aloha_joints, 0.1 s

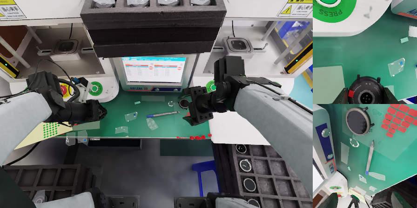R joints -3 83 52 -39 -29 72, 305 -90 103, 31 48 -82, -85 -24 -46, 69. L joints 25 87 48 -35 28 16, 298 215 67, 42 -31 -85, 2 -94 35, 45. Camera 55 4 548, 51 0 -86, 1 -100 0
[0.441, 1.511, 0.832, -0.618, 0.482, 0.279, 0.49, -0.049, 1.442, 0.901, -0.686, -0.509, 1.252, 0.75]

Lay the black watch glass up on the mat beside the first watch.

[0.411, 1.434, 0.835, -0.650, 0.636, 0.177, 0.42, -0.093, 1.451, 0.924, -0.761, -0.691, 1.267, 0.76]
